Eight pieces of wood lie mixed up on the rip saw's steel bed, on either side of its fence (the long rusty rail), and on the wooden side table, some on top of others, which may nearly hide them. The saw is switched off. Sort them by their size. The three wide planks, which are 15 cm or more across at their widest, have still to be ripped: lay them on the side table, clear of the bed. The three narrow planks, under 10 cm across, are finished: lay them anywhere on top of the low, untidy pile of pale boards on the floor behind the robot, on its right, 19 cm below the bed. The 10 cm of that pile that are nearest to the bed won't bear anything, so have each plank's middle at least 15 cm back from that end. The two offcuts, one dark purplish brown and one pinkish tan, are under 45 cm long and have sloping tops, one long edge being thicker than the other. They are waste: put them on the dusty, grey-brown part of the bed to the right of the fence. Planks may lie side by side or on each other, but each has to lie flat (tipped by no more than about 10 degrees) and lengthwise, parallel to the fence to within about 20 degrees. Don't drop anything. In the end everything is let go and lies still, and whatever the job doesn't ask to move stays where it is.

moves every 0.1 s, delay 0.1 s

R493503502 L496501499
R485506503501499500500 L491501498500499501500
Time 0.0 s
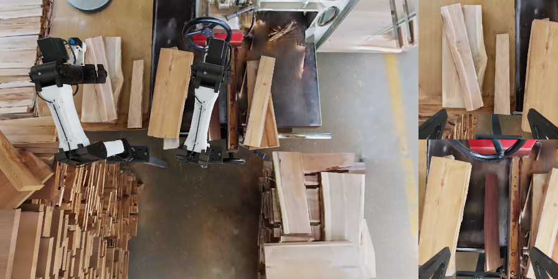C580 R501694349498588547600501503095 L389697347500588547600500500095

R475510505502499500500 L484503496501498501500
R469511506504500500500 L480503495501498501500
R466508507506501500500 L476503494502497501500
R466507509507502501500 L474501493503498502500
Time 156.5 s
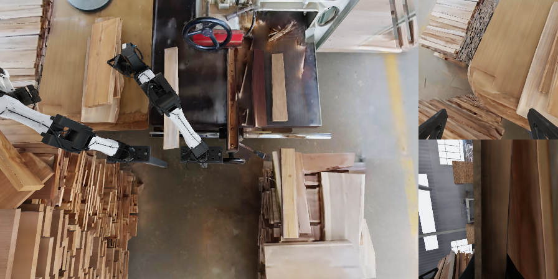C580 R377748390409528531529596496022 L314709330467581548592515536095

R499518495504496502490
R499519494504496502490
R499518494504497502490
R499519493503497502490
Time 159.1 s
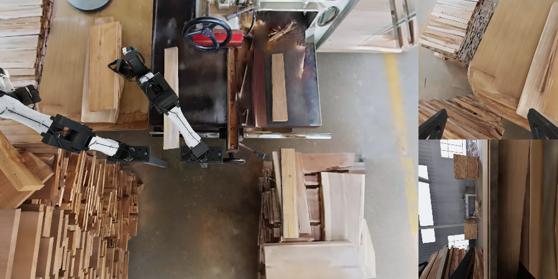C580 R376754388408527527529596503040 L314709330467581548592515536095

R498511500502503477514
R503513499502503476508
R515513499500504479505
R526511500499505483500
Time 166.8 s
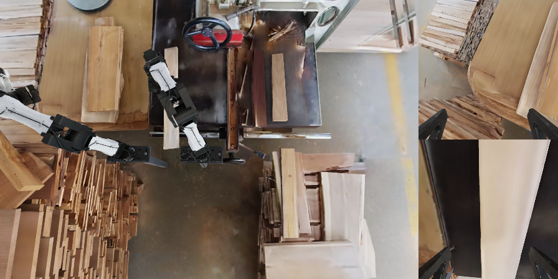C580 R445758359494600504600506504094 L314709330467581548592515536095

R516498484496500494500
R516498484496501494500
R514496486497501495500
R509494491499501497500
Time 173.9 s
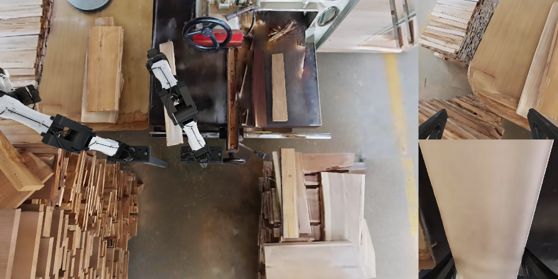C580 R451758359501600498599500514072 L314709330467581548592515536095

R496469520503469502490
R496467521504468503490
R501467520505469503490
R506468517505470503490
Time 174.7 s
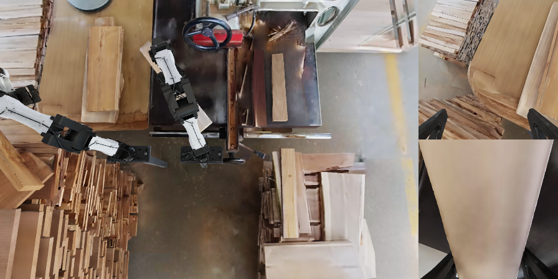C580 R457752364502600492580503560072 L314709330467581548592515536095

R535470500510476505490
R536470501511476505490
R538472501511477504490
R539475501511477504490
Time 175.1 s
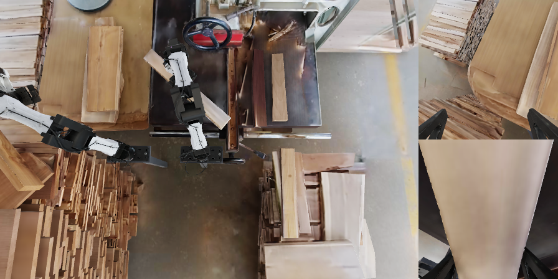C580 R471750360501600490569506572072 L314709330467581548592515536095

R539477500510477503490
R540478498510480503490
R539478497511483502490
R539479496511486501490
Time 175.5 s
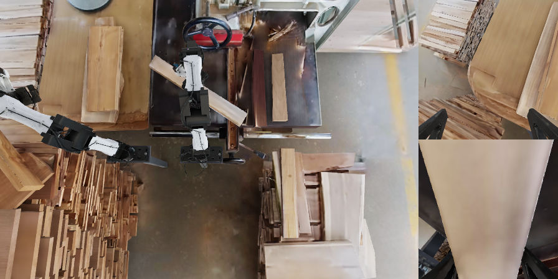C580 R484749356499600490557509581072 L314709330467581548592515536095

R538479494511489501490
R539480494511492500490
R540481493510494500490
R540482493510495499490
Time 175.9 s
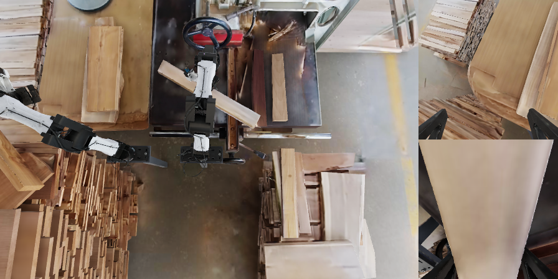C580 R499747350497600491554509584072 L314709330467581548592515536095

R541483493510495499490
R540483492509495498490
R541483492509495498490
R541483492509495497490
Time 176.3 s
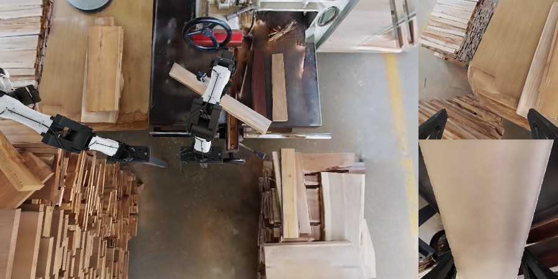C580 R512747345496600492556509582072 L314709330467581548592515536095

R541483490509494497490
R541483489509495497490
R541483488509496496490
R541483488508497496490
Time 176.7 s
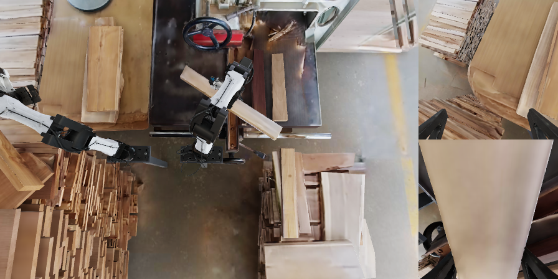C580 R524747339494600493557509581072 L314709330467581548592515536095

R540483486508499495490
R540483484508501494490
R539483484508503494490
R540483483508504493490
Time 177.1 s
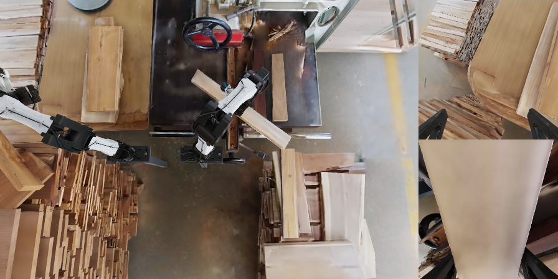C580 R537747330493600494563509577072 L314709330467581548592515536095

R540483482508505492490
R541483482508506492490
R542483482507506492490
R544483482507507491490
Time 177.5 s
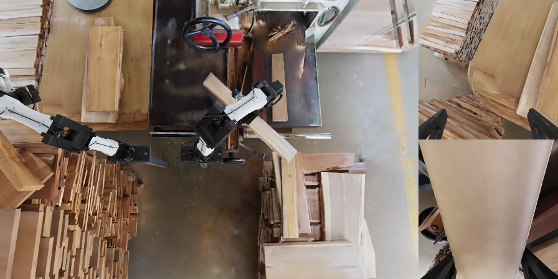C580 R547747320493600496572508569072 L314709330467581548592515536095

R545484483507506491490
R545486482506507491490
R546486482505507492490
R547485482505507491490
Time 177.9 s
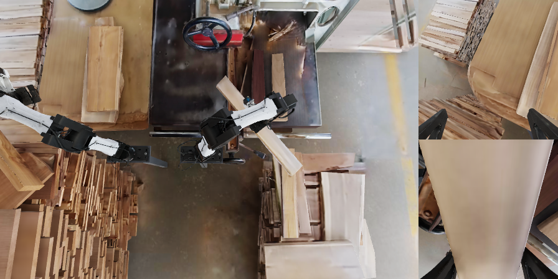C580 R556747312494600498579506560072 L314709330467581548592515536095

R547485481505507491490
R546484479505507491490
R546484479504507491490
R545485479504507491490
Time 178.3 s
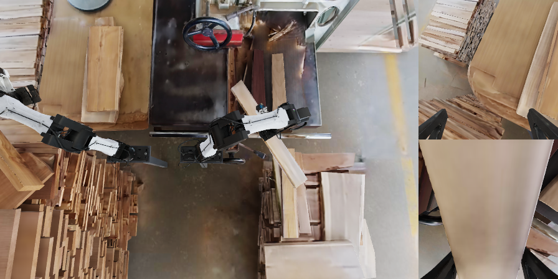C580 R569747301495600500587504549072 L314709330467581548592515536095

R543485477504507491490
R540485476503507492490
R537486472503506491490
R533487469503506491490
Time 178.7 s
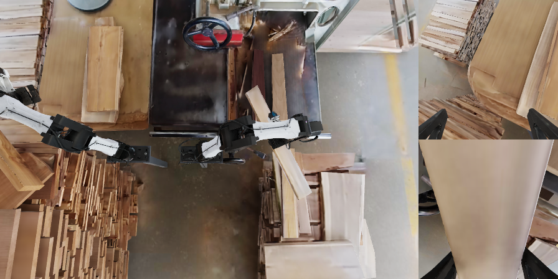C580 R580748291497600501593503538072 L314709330467581548592515536095

R530488467503505491490
R530489466503505490490
R532489466503505489490
R532489466503504489490
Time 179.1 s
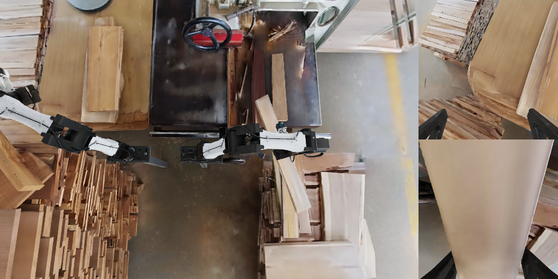C580 R583750280496600501596503529072 L314709330467581548592515536095

R534489464502504488490
R535489463502504487490
R534488463501504487490
R534488462501505487490
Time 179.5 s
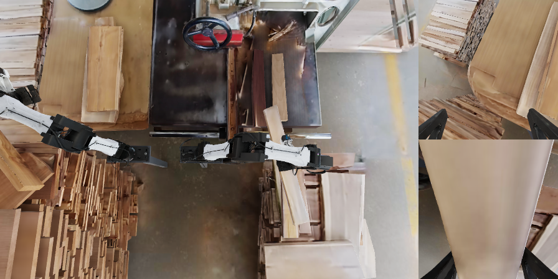C580 R588753267498600503598502520072 L314709330467581548592515536095

R536487462500505487490
R536487462500505487490
R536487460500505488490
R534487459500505488490
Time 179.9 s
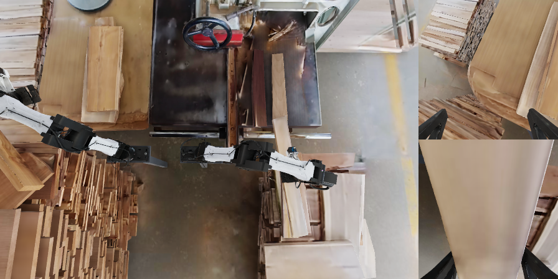C580 R594756252501600503600499509072 L314709330467581548592515536095

R533487459499505488490
R530489460499504489490
R530490461499504490490
R529490465499503490490
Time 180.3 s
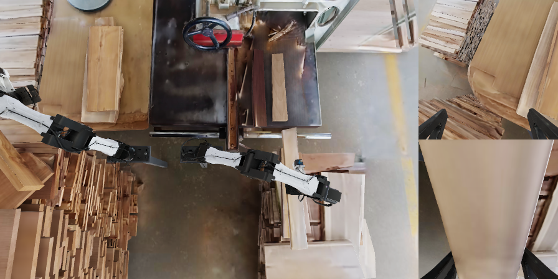C580 R599759240503600502600497501072 L314709330467581548592515536095

R527500474499502491490
R525508482499500493490
R525511488499499493490
R527515489498498493490
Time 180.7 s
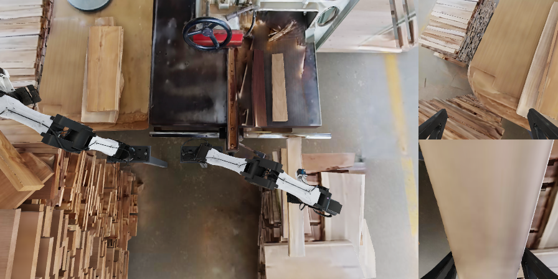C580 R602769231502600503600499496072 L314709330467581548592515536095

R528516490498498492490
R531516490497498491490
R533518490496498491490
R533519489496498491490
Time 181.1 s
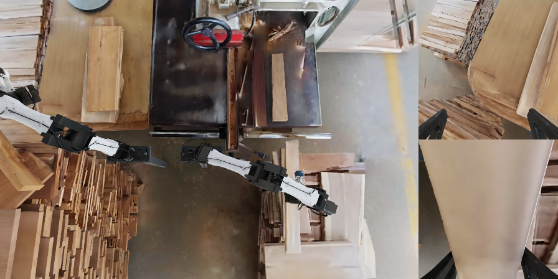C580 R604780230498600505600502496072 L314709330467581548592515536095

R532519488496498492490
R530519490496497492490
R528516492496497493490
R525511494496497493490
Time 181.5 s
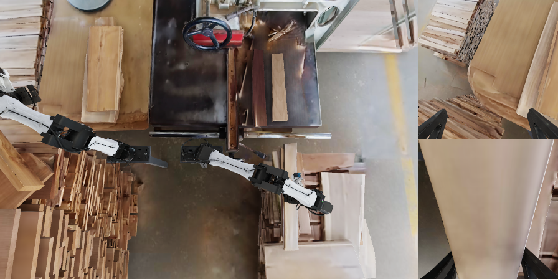C580 R607797229496600506600504496072 L314709330467581548592515536095

R524498494495497492490
R523494497495497492490
R523491498496496492490
R523493498496496492490
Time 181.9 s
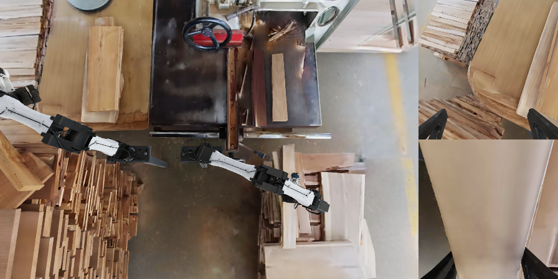C580 R607802229495600505600505496072 L314709330467581548592515536095

R521495498496497493490
R520495499497497493490
R519495501498497493490
R518494501499497493490
